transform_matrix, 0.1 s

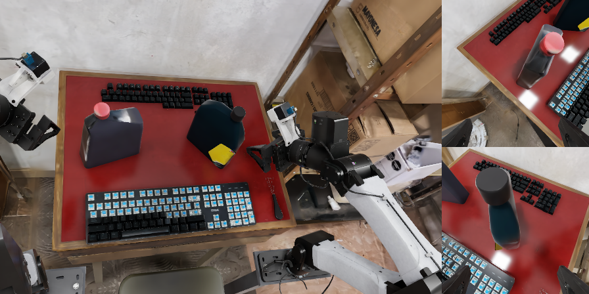R 270 -205 660, 61 41 -68, 53 -85 -3, 95. L 294 297 701, 43 -46 -78, -70 -72 4, 95. Camera -113 164 1325, 46 -32 -83, -14 -95 29
right matrix: 0.589 0.530 0.610 0.270 0.342 -0.847 0.406 -0.205 0.732 -0.031 -0.681 0.660; gripper: 0.095
left matrix: 0.574 -0.698 0.428 0.294 -0.524 -0.715 -0.462 0.297 0.629 0.041 -0.777 0.701; gripper: 0.095

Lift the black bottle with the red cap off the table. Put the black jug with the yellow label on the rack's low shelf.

right matrix: 0.408 0.652 0.640 0.281 0.349 -0.759 0.550 -0.185 0.844 -0.001 -0.537 0.662
left matrix: 0.308 -0.878 0.366 0.305 -0.552 -0.478 -0.683 0.267 0.775 0.008 -0.632 0.684
